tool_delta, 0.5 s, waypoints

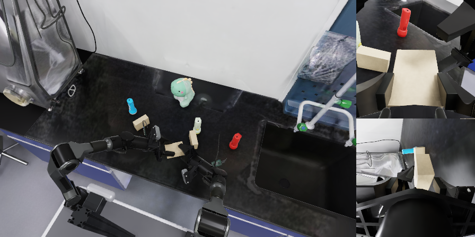R 19 966 424, -65 34 67, 17 93 -32, 70. L -39 983 454, 88 47 4, 19 -28 -94, 56. Camera 1154, 0 84 54, 100 0 0

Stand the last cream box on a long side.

R504501508501504502499 L510514501493505494489
